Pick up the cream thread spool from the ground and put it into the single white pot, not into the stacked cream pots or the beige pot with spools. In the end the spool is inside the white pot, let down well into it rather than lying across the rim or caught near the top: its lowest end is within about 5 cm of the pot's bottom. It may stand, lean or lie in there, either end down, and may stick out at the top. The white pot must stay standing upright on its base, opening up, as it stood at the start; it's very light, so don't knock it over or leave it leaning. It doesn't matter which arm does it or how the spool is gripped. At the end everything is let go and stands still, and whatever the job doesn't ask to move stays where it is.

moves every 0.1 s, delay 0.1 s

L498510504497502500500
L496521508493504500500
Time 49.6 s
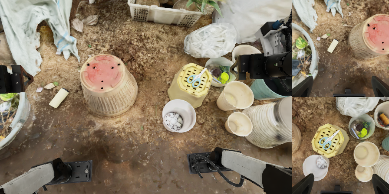C568 R582601321497589546600501505094 L406601308497588547600501504094

L494534513489506500500
L492542516487508500500
L491537515489508500500
L490535515489509501495
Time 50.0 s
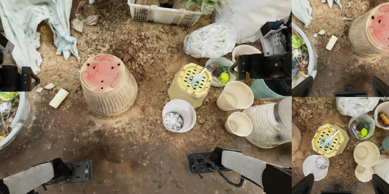C568 R582601321497589546600501505094 L404613312501594534600500498093

L490535515489510501495
L491538515489510501500
L490542514487510501500
L489542514487510502500
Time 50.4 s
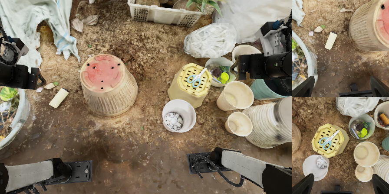C568 R582601321497589546600501505094 L403623317503597524600499491090

L489540514487509503500
L489541513487509503495
L489541513486510504495
L490538512487510504500
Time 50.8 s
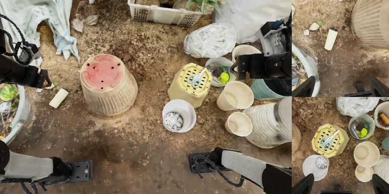C568 R582601321497589546600501505094 L399638322503600508599498483085

L489538513487511504500
L490535516488511504500
L491532516489511504500
L492534515487511505495
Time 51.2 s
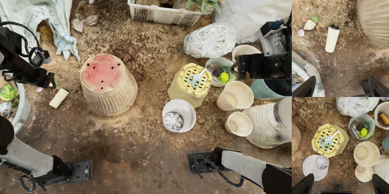C568 R582601321497589546600501505094 L396650327501600497597498476085

L492535513486512505495
L492534512486511505500
L492535509486511505500
L493532506486510505500
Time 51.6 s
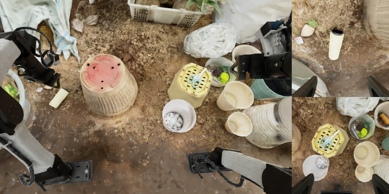C568 R582601321497589546600501505094 L393664333496599485594499467081

L494528504487510505500
L495523501487509504500
L497514497489507503500
L498510494490506502495
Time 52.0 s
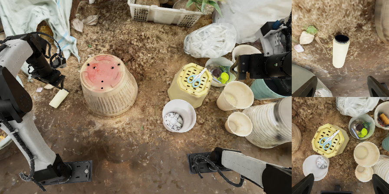C568 R582601321497589546600501505094 L391672337491597479592501462080

L499509491489506502495
L500510491489506502500
L501511490489505501500
L502510489488505501500
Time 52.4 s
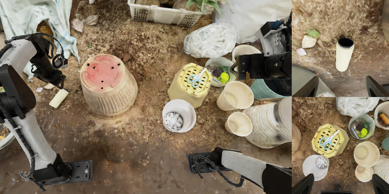C568 R582601321497589546600501505094 L391675338488597477591502459076

L501508490489505501500
L501508489489505501500
L502507486488505501500
L502504486489504500500
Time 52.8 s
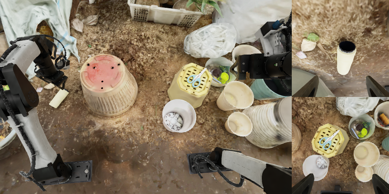C568 R582601321497589546600501505094 L390678339486596475591503458076

L503502486490503500500
L503499485490503499500
L503499485490503499500
L503499485490503499500
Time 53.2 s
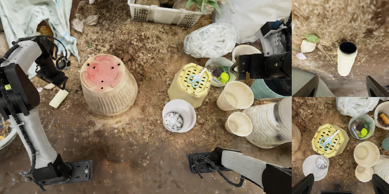C568 R582601321497589546600501505094 L390678339485596475590503457076

L503500485490503499500
L503500484491502499500
L503499486492502499500
L502498490495501499500
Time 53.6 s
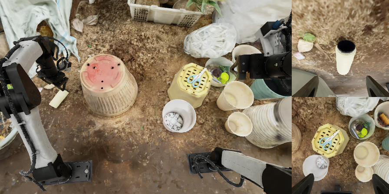C568 R582601321497589546600501505094 L390678337485594470589500455076

L501498494497500500500
L501499497
hold
hold
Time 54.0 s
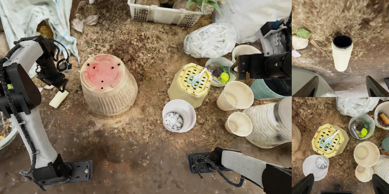C568 R582601321497589546600501505094 L391678335485593467589498455076

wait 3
L499513500500500500500
L499525499
L499525499
L499531500
L498530503
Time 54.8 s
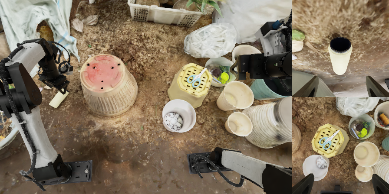C568 R582601321497589546600501505094 L391682334486593465589497455076

L498528505503501500500
L498526504503501500500
L498523504
L498520504
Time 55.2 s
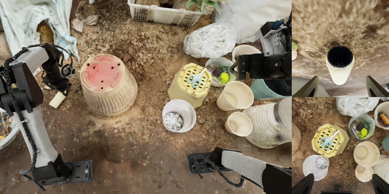C568 R582601321497589546600501505094 L391688334485593466589497455076

L498519504
L498518503
L498518502
L498518501
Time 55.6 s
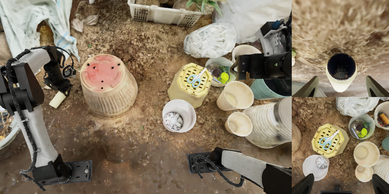C568 R582601321497589546600501505094 L391692334485593467589498455076

L498515501
L498512501501501500483
L498510501501501500483
L498509501501501500491
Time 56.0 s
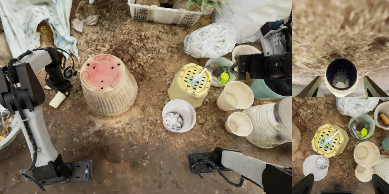C568 R582601321497589546600501505094 L391693334485593467589498455060

L498508501
L498508501
L499507500
L499505500501500500460
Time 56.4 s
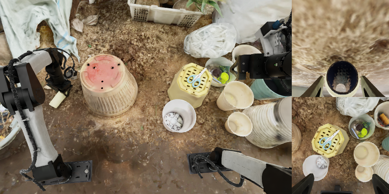C568 R582601321497589546600501505094 L391695334485593467589498454052

L499502500501500500460
L499500501501500500460
L500500501501500500460
L500500501501500500460
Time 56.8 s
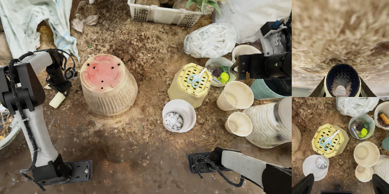C568 R582601321497589546600501505094 L391696334485593467589498454044

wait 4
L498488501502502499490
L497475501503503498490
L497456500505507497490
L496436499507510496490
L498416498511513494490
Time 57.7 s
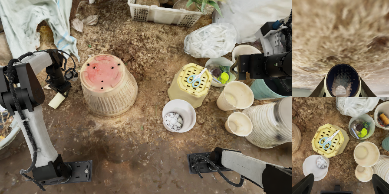C568 R582601321497589546600501505094 L390689333484594470585497447033

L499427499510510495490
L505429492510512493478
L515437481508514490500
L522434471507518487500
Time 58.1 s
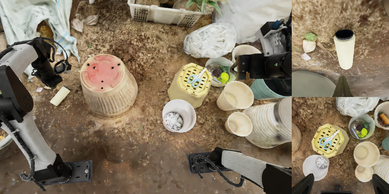C568 R582601321497589546600501505094 L391671332484597482576500436000

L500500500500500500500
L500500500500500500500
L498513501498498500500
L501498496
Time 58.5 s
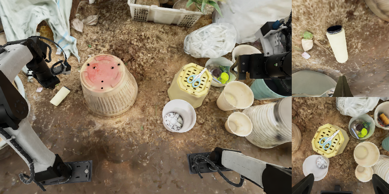C568 R582601321497589546600501505094 L392672330486597480574497433000

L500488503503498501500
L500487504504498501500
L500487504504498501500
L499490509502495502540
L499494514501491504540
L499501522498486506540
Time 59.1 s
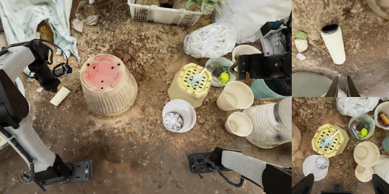C568 R582601321497589546600501505094 L391671332485597482576500435038

L500514522493482507537
L503532511490485505530
L504537499489488503512
L503533492491491502500
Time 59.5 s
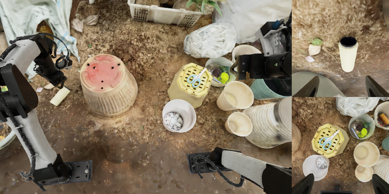C568 R582601321497589546600501505094 L391678339483596477583502444075

L501526497495493502500
L501521500497495502500
L501519502499497502500
L501518503
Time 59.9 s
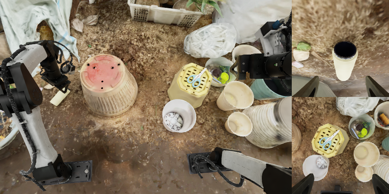C568 R582601321497589546600501505094 L391685338483594472585500448075

L501517503
L502518501
L502520498
L503520496497498501500
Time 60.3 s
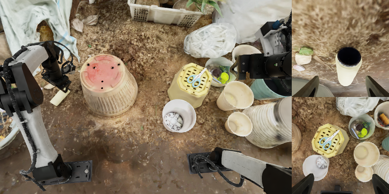C568 R582601321497589546600501505094 L390687339482595474586502448075

L503520496497498500500
L503517496497499500500
L503514496498499500484
L503511496498499500484
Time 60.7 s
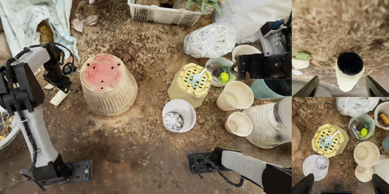C568 R582601321497589546600501505094 L390690339482595474586502449068

L503510496497499500491
L503508497
L503508497
L503507497
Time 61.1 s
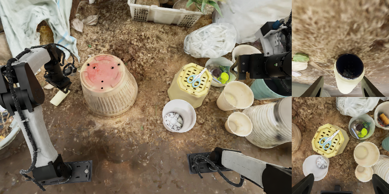C568 R582601321497589546600501505094 L391692338483594472586501449060

L502503499499499501460
L501500500500499501460
L499499500500499501460
L498499500500500500460
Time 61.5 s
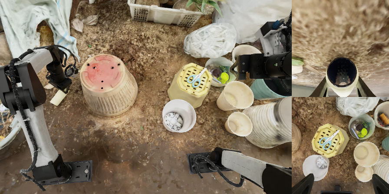C568 R582601321497589546600501505094 L391693338483594471586501449043

L498499500500500500460
hold
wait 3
L500499500500500500515
L500499501500500500515
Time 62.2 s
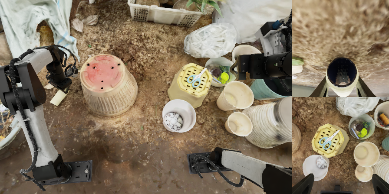C568 R582601321497589546600501505094 L391693338483594471586501449043

L500499500500500500514
hold
hold
hold
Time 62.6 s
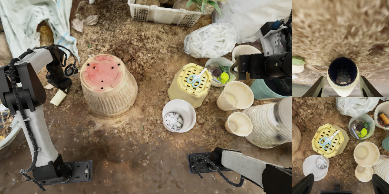C568 R582601321497589546600501505094 L391693339482594471586501449056

L501503499
L500506498498500499500
L500508498
L500509498497500499500
L501507497497500499500
L501504498498500499496
L501501497
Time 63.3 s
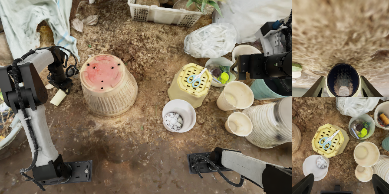C568 R582601321497589546600501505094 L391695339482594470586500449056

L501500497
L501500497
L501500497
L501500497
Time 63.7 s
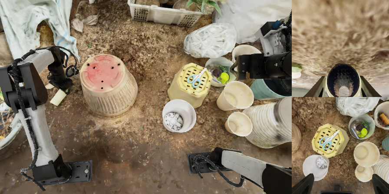C568 R582601321497589546600501505094 L391695338483594470586500449053

L501500497499500499460
L501500498499500499460
L501500499499500499460
L501500499499500499460
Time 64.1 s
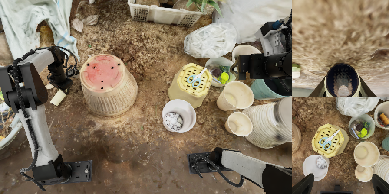C568 R582601321497589546600501505094 L391695338483593469586499449044

L501500499500500499460
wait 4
L498488500501502499490
L497476500502504499490
L496456499504508497490
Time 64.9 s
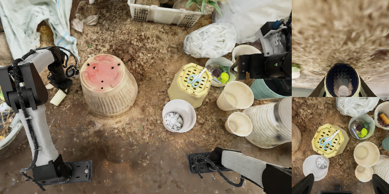C568 R582601321497589546600501505094 L391695338483593469585498448044

L495436498507511496490
L498418495510514494490
L502410493513517493490
L511415486513520491490
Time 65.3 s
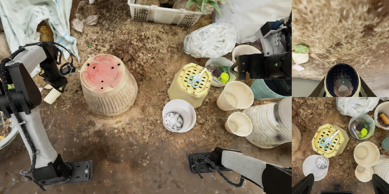C568 R582601321497589546600501505094 L390678337484596476580499439044

L518425479512522489490
L527436475511524487490
L532442473511524487490
L540447473511524486490
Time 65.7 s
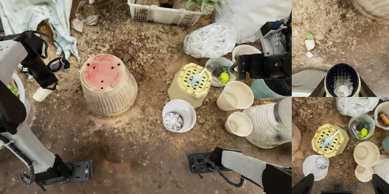C568 R582601321497589546600501505094 L397656328492599490563497423044

L547450473512524486490
L549458476511522486490
L551466479509520487490
L548472482508518488490
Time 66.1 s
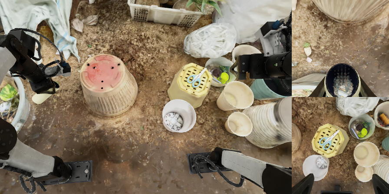C568 R582601321497589546600501505094 L409645320502600497547497412044

L534480488506512491490
L535481488506511491490
L538481488507510491490
L547479484507512490490
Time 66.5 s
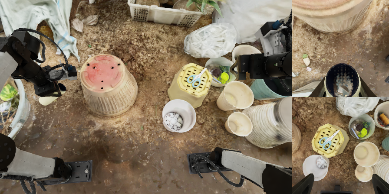C568 R582601321497589546600501505094 L419642315508600498536495407044

L537480488507509492490
L537481489507508492490
L539484489506508491490
L546484486506509491490
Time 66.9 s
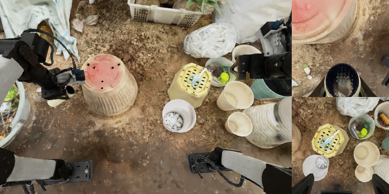C568 R582601321497589546600501505094 L428639312513599499528496404044

L538484490506506492490
L538484491506504491490
L540486491505503491490
L547486489505504490490
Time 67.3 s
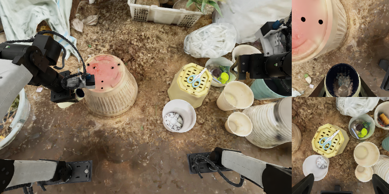C568 R582601321497589546600501505094 L439637309517599499519496402044

L539487492505503491490
L538486494506502491490
L541487496506502491490
L549487495506503490490
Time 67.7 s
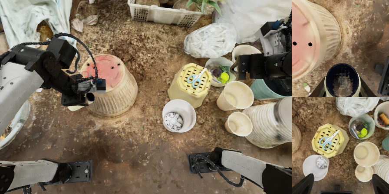C568 R582601321497589546600501505094 L451636304520598496511493401044

L541487498507502490490
L541487502507501489490
L544487503507501489490
L552487503508502488490
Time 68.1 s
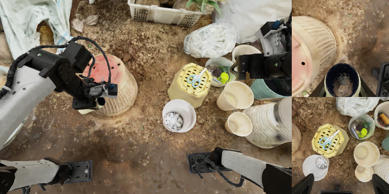C568 R582601321497589546600501505094 L461636301523597494505493400044

L545487505507502489490
L546488508507501489490
L549488509506501488490
L558487510507502488490
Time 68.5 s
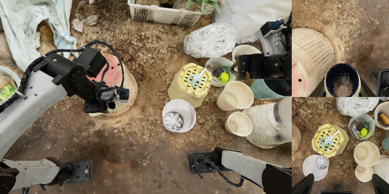C568 R582601321497589546600501505094 L472637298525597493500493400044

L549486510507501488490
L550486510507500487490
L552486510506500487490
L559486510506502487490
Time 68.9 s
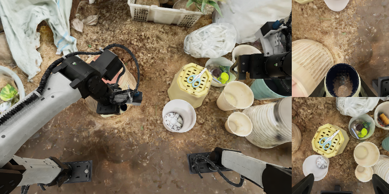C568 R582601321497589546600501505094 L481637297527596493498493400044

L551486509506502487490
L551486509505501487490
L554485508505501487490
L562485508505502486490
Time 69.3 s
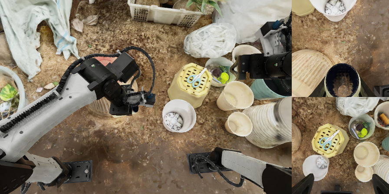C568 R582601321497589546600501505094 L492638297529595492494494400044

L552486506504502487490
L552486506504501487490
L554485507504501487490
L563485507504502486490
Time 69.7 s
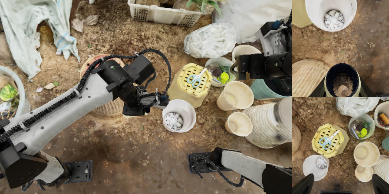C568 R582601321497589546600501505094 L505639297531594491490494401044

L553486505504502487490
L552486505503502487490
L554485505503501487490
L563485505503502486490
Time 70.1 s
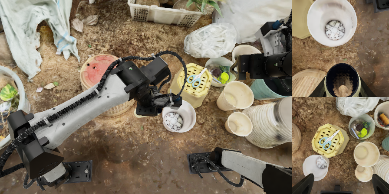C568 R582601321497589546600501505094 L515639298534594491487495401044

L551487501502502487490
L550488500501502488490
L550486502501502488490
L555484504502502487490
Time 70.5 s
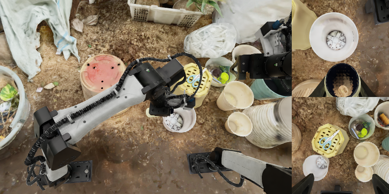C568 R582601321497589546600501505094 L527640298537593491484496401044

L549487499501502489490
L534488495499501491490
L529487496499501492490
L527486497499501492490
